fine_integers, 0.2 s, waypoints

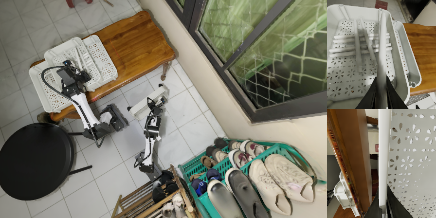R 325 209 264, 15 98 -14, 1 -15 -99, 4. L 68 502 593, 25 69 -68, 97 -22 14, 16. Camera 236 -124 1402, 12 16 -98, 79 -62 0
32489,20949,26361,-17125,1047,-1387,424,6782,50189,59327,-19604,-16549,-9756,1578

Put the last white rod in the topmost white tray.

31602,20775,25087,-17310,1050,-1064,0,3321,53316,59447,-18372,-16412,-9001,0
